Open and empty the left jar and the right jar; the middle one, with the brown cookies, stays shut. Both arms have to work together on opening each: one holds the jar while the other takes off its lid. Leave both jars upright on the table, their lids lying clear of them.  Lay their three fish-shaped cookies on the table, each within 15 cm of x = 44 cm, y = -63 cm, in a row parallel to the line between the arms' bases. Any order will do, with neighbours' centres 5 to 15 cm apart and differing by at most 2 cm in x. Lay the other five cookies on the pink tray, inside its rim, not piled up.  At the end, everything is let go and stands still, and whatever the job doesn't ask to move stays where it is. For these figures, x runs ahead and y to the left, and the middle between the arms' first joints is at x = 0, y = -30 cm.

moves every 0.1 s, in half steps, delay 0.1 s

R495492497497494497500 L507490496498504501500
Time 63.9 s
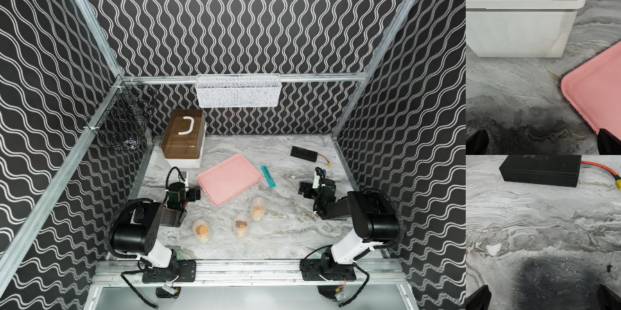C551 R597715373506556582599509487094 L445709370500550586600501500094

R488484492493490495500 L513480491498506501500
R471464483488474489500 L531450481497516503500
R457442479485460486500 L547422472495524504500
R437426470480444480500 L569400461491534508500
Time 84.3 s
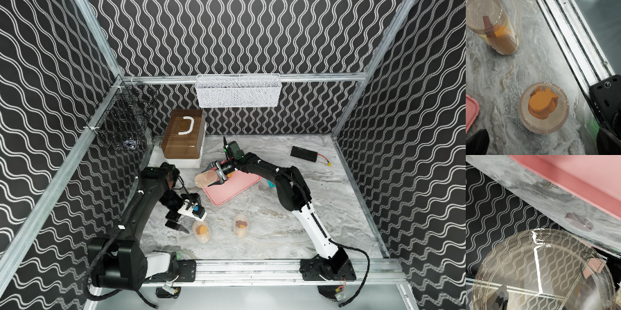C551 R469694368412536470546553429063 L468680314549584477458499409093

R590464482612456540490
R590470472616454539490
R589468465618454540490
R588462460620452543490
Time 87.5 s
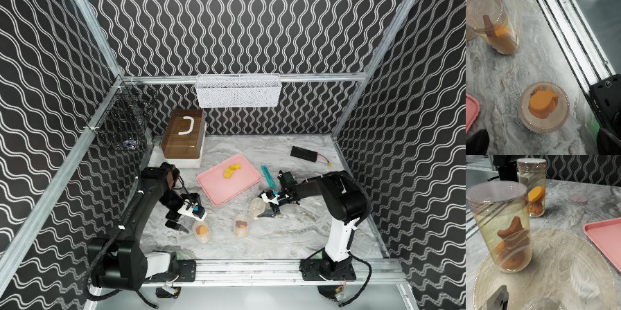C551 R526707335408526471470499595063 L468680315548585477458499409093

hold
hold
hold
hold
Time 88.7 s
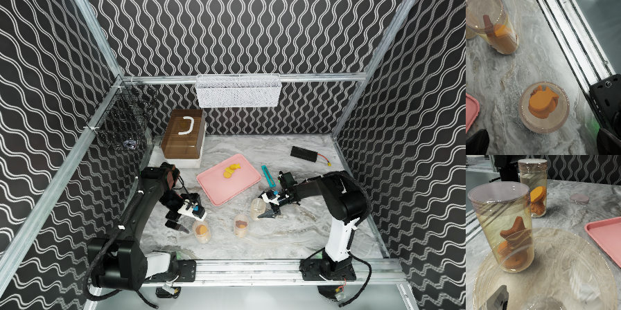C551 R526707334408525471470501595063 L468680315548585477458499409093

R503492503502502496517
R510480505505504488522
R517466507508506479510
R523442511515506466505
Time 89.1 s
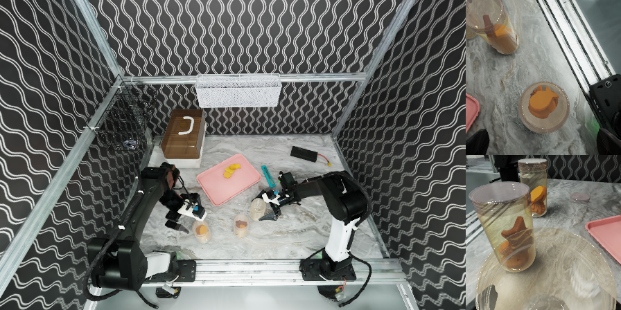C551 R527707334408527471471503596085 L468680315548585477458499409093

R532430515520506456500
R539428511518504447500
R547438502512502441500
R538446485507506444500
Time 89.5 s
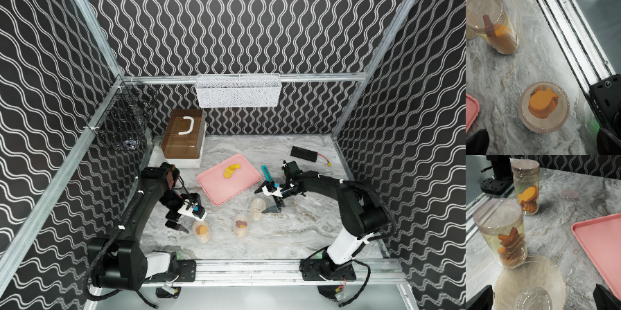C551 R529695338411540477473496596088 L468680315548585477458499409093

R527448471504510446500
R495452449501526462500
R462450438500538476500
R429464432500558494500
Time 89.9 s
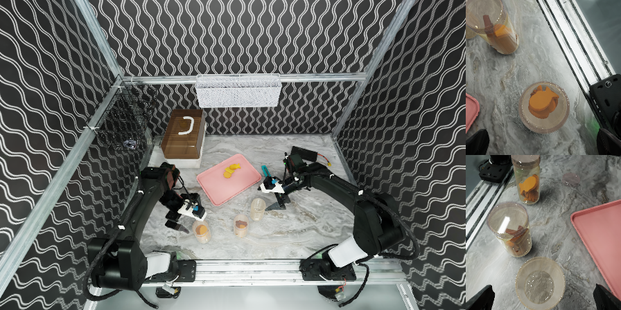C551 R531684334422560483476497597088 L468680315548585477458499409093

R412476442500574506500
R398484459503588516500
R387476480505598524500
R381468492509606532500
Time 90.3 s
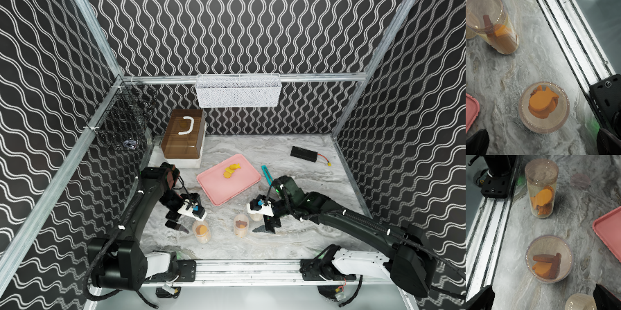C551 R518684314423564497495499600088 L468680315548585477458499409093

R382458499512612538500
R389456504514612543500
R397460507513610545500
R413456515512600548500
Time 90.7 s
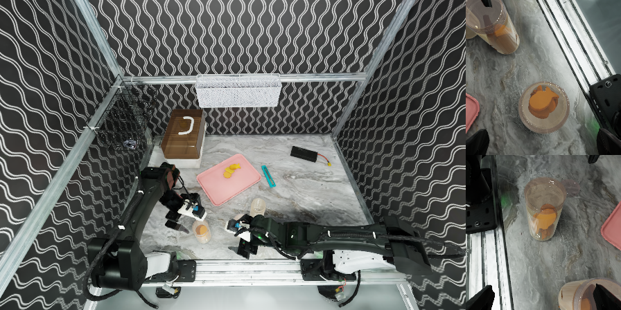C551 R500689301426562526529495596088 L468680315548585477458499409093

R419448517514588552500
R442460519512570548500
R458480516510554542500
R471488515508540536500
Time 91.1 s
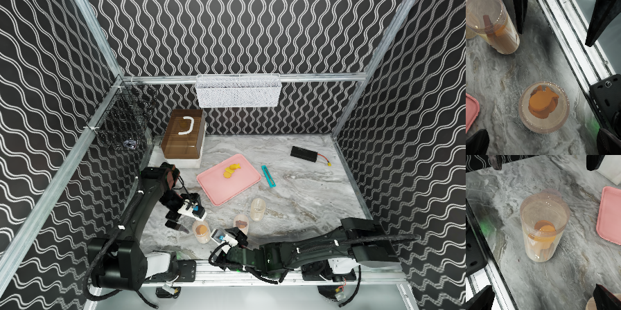C551 R488692298433555549555493583088 L468680315548585477458499409093

R472486511506532532500
R477470510505524530500
R479456510507520529500
R484450512505516527500
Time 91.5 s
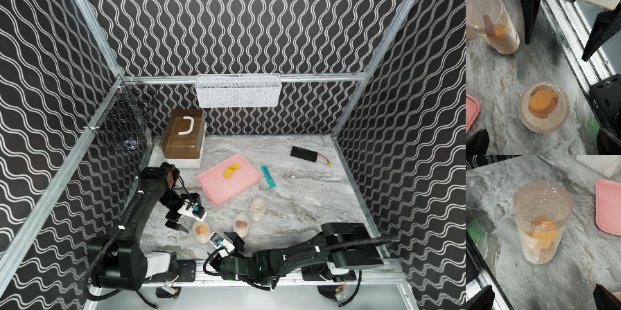C551 R485699298437551558565494576088 L468680315548585477458499409093

R486452512505514524500
R489456509506514522500
R489458509506514522500
R491462508506512519500
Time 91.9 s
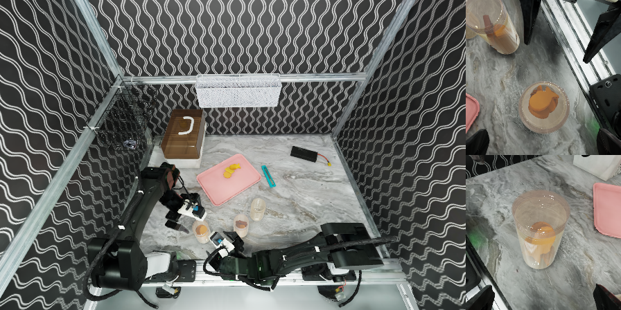C551 R484697299436549560567496574088 L468680315548585477458499409093

R494470508505508514500
R498482507504506507500
R501492504
R501496502
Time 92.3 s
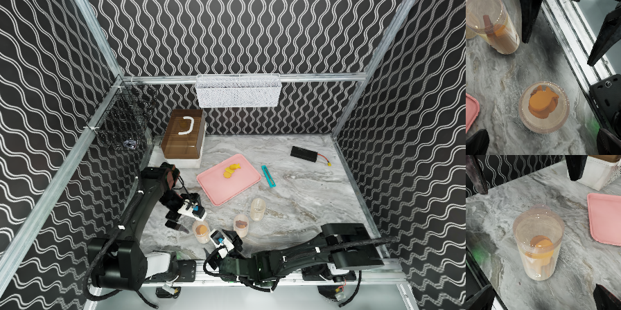C551 R483693300436543564570499571088 L468680315548585477458499409093

hold
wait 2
R497502497
R493504498
R486512502501498502500
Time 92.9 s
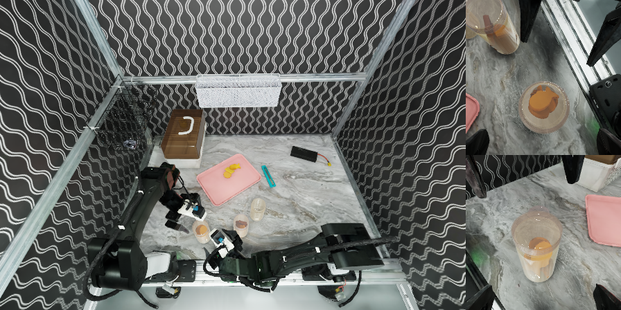C551 R483692300436542564571499571088 L468680315548585477458499409093

R478520506503498503500
R469536516505498503500
R463542527508498503500
R457542535509498508500
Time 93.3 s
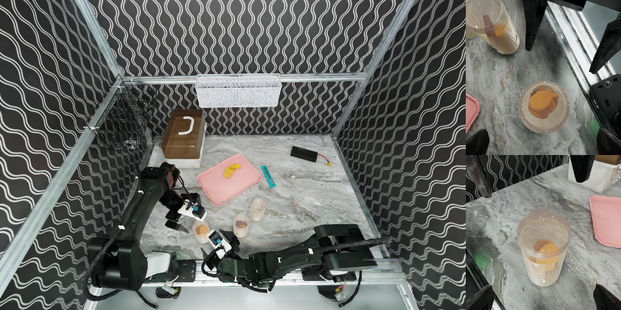C551 R481694300435540564570501571088 L468680315548585477458499409093

R453538544512498511500
R450536543512496514500
R451534541512494514500
R455524534511494512500 L500502500
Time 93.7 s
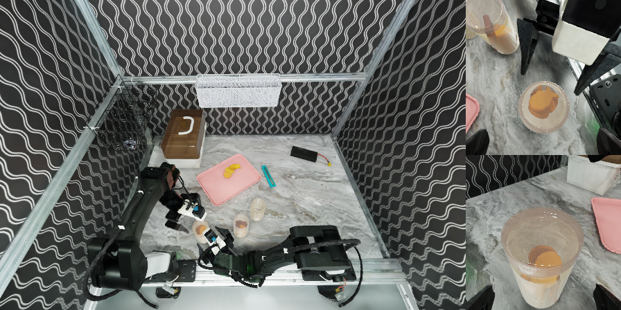C551 R474703306435534567571499570088 L468680315548585477458499409093

R460516527509494511500 L502504499
R469510519506494510500 L507516496498500491496
R476510515507494508500 L513530494494500487500
R485514513505494503500 L521546487491500481490
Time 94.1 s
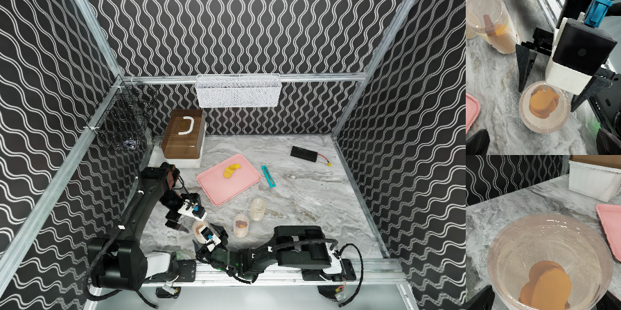C551 R469705310433528569571500570088 L468681315549584477458499409091

R486518512503494500500 L526552488490502477492
R489516509 L526546493493502477500
R492516507 L524538500497500481500
R497518505 L521530503501500486500
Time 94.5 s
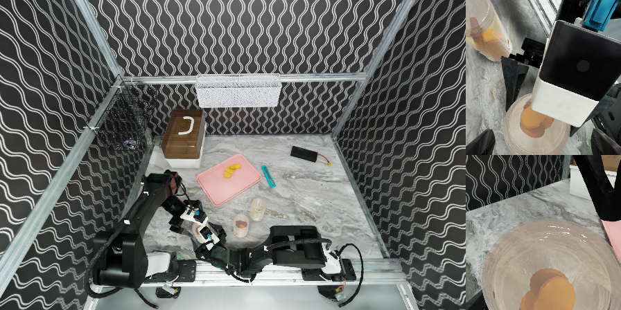C551 R467706312432525569571501570088 L470687312553580472458497409083

R498520504502496496500 L518526500501500489500
R498520504502496496495 L514522498498500491500
R498522504500496494495 L513518497496500493500
R498516504500496494484 L513512497496500493500
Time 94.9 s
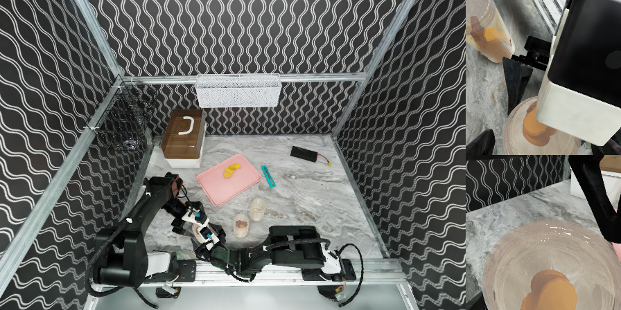C551 R467706312431525568571501571085 L471691313556579474458500409083

R500508503500498497487 L510510494495500494500
R500504500500498500493 L510508494495498494500
L509506492493498495500
L509506492493500495500
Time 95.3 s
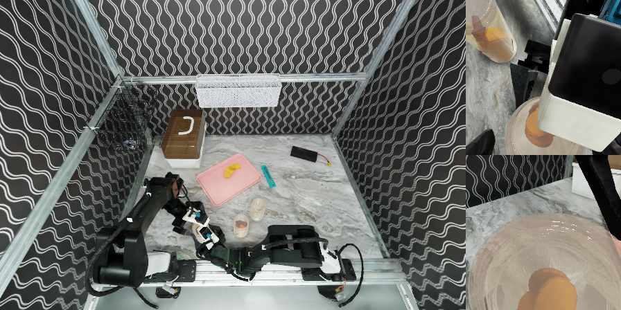C551 R467707312431525568570500572071 L472692313556579475458502409083

L508506491493500495500
R502502499500500500487 L506506492493500495492
R503504500499500498487 L505504493496500495492
R503504500499500498493 L503500497499500498495
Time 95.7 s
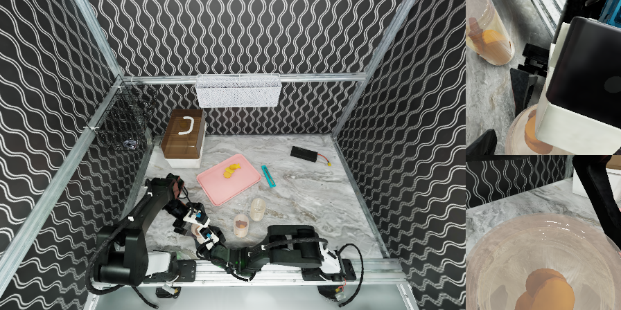C551 R467707312431525567570500572064 L472693312558577473458500409078

R503504500500500497495
R503504500500500497495
R503504500500500497495
R503502500500500500487 L500498503502500499486
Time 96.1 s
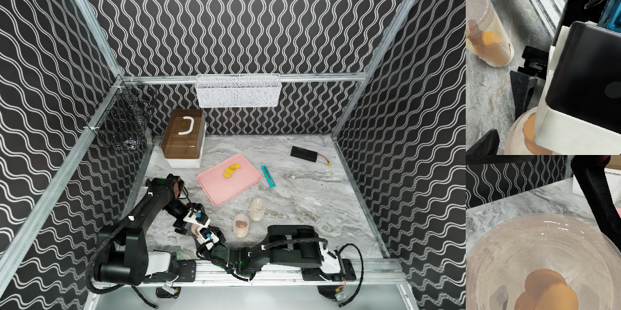C551 R467707312431525567570500572064 L473693312558577473458499409075

L498500501500500500486
L500500503502500499492
R499502496
R500504497
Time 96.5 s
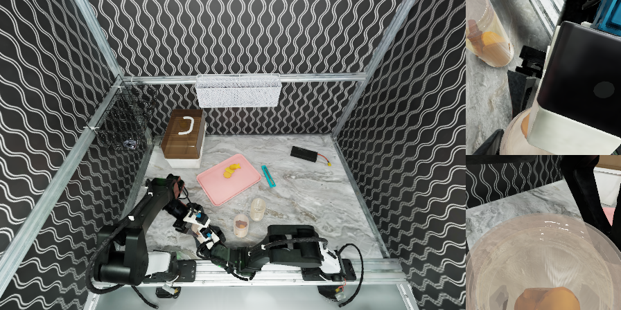C551 R467707313431525568570500571064 L473693312558576472458499409065

R500502497
L501498502500500500488
hold
L501492502
L498486501
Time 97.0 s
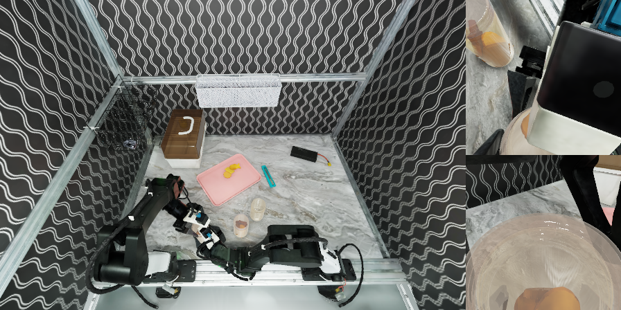C551 R467707313431525568570500571064 L473693312558576472458499409064

L497480503500498500490
L494474505500494500490
L482464510500486500490
R503506500 L469456516503476500490
R504504502 L457450524504466502490
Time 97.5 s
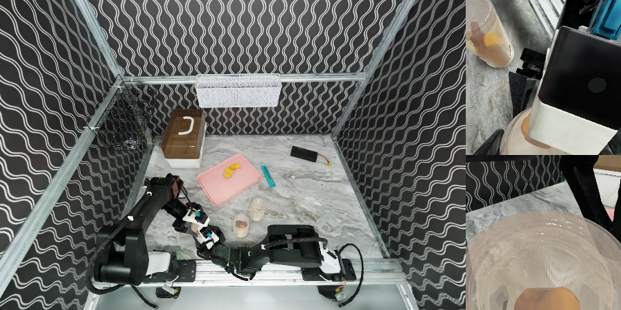C551 R466707313430524567569501572064 L472691311559576472459498409064

R504494502 L449448521503464503490
R504490502 L458456507497470503490
R504486502 L464464502494476502490
R504486505 L481476493494488502490
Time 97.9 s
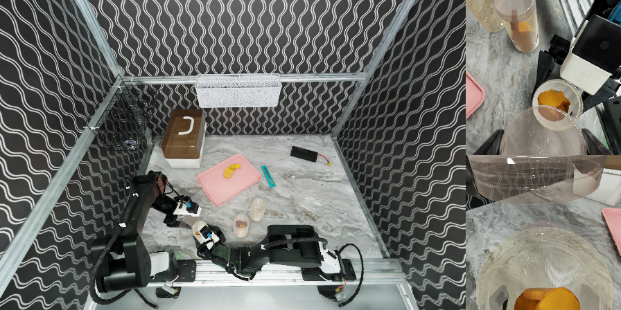C551 R467707312430525567569501572064 L465685318563576488478502402064

R504486505 L489484491494494502490
R503486503 L495490488
R504486502 L496490490
R504486502 L495492491
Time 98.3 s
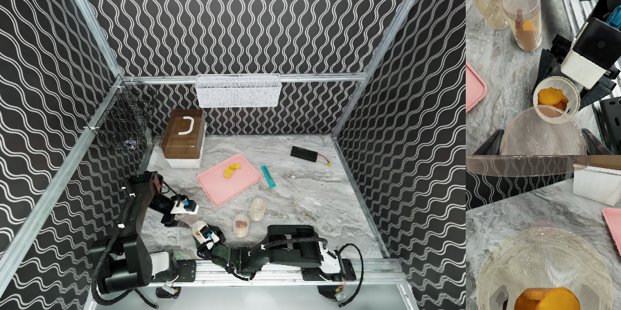C551 R467707312430525567569500572064 L463683318564576489483501401064

R503486503 L496492493
R503486503 L495494494
R500486503 L496496495
R500488503 L495500497
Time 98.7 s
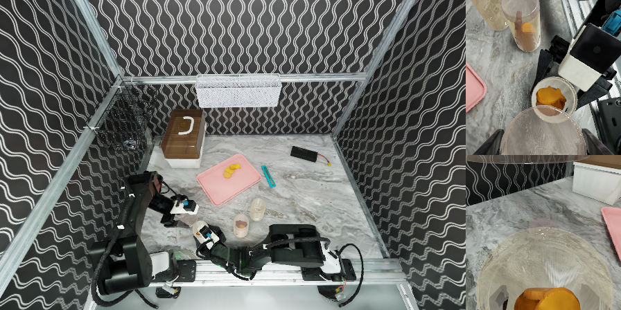C551 R467707312431527567569499572064 L463682317564576489483500401064

R498488501 L496502498
R498488501 L497502500
R498488501
R497488503
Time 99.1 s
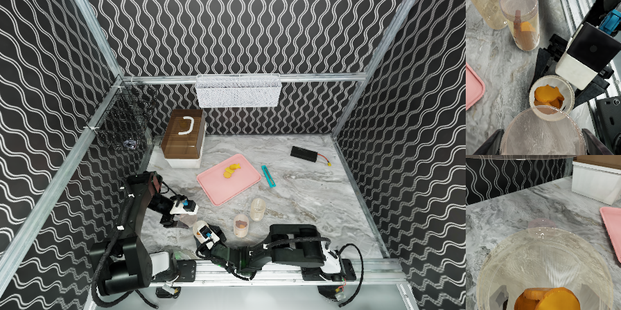C551 R467707313431527567570498572064 L463681317564576489484500401064

R497488503
R497488500
R496488498
R496488498
R497490500
R497492500
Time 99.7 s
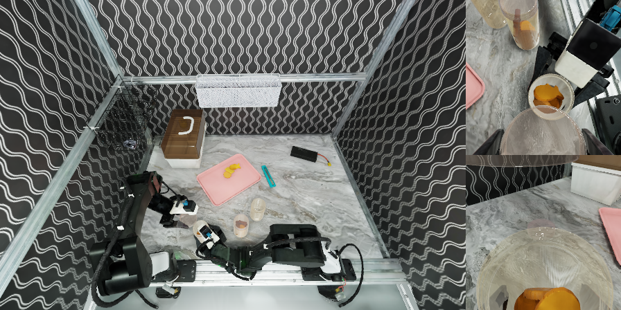C551 R467707313431527568570498572064 L463681317563577489483500401064

R497494500
R498496501
hold
hold
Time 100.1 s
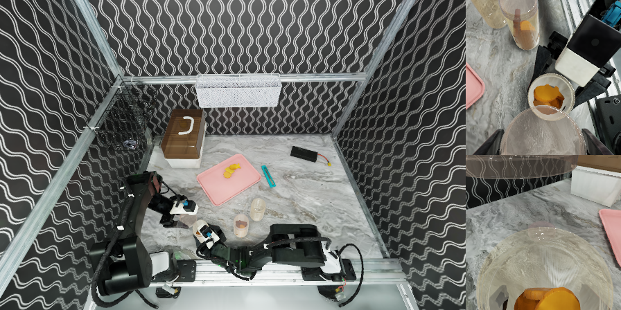C551 R467706313431526568570499571064 L463681317563577489483500401064

hold
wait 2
L494500505502494499490
L488498508502486499490
L473494518501470502490
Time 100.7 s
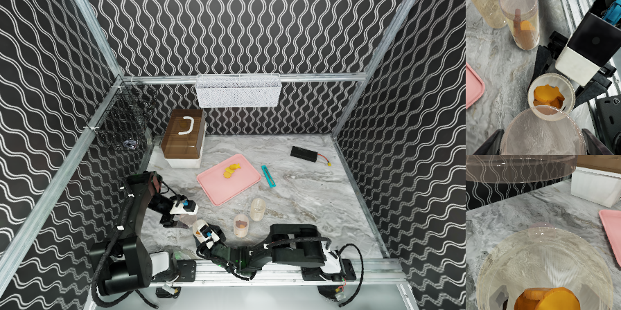C551 R467706313431525568570500571064 L463681317563577489484499401064

L461492526501454502490
L447488536501438502490
L436486543500428500490
L427482550502422499490
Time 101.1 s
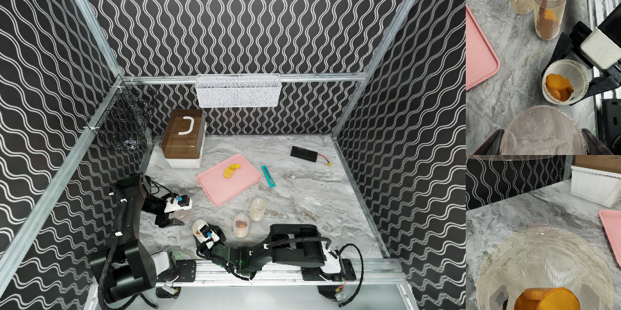C551 R467706313431525568570500571064 L455680321562578505509499400064

L424480556503418497490
L419486560505420496490
L419494563506422495490
R499494498500500497490 L422520563506426495490
